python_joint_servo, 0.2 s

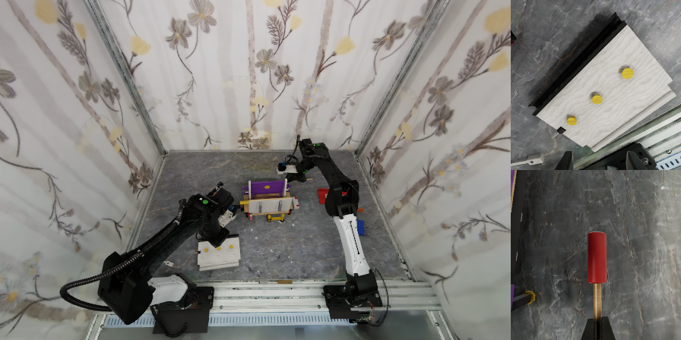R joints 12 152 146 -77 -31 -85, 497 -114 60, -3 52 -85, 99 14 5, 5. L joints -33 74 60 -76 2 4, 168 197 132, 0 -1 -100, -61 -79 1, 39. Camera -127 63 893, 64 -2 -77, -1 -100 1
right.servo_j([0.204, 2.647, 2.543, -1.350, -0.541, -1.481])
right.gripper.move(0.005)
left.servo_j([-0.573, 1.284, 1.049, -1.327, 0.027, 0.077])
left.gripper.move(0.039)

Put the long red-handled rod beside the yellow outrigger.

right.servo_j([0.204, 2.654, 2.548, -1.385, -0.539, -1.481])
right.gripper.move(0.000)
left.gripper.move(0.040)
